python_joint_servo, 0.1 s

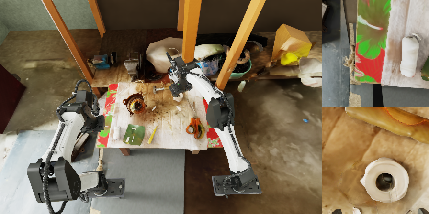R joints 25 146 140 -72 -2 -5, 486 -76 67, 17 11 -98, 50 -86 -1, 70. L joints 4 75 59 -64 0 0, 246 326 134, 17 1 -99, 6 -100 0, 14. Camera -114 24 916, 51 0 -86, -2 -100 -2
right.servo_j([0.438, 2.555, 2.436, -1.251, -0.027, -0.085])
right.gripper.move(0.070)
left.servo_j([0.062, 1.318, 1.035, -1.121, -0.001, 0.005])
left.gripper.move(0.014)

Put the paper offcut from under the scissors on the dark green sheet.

right.servo_j([0.495, 2.518, 2.388, -1.434, -0.007, -0.012])
right.gripper.move(0.059)
left.gripper.move(0.013)
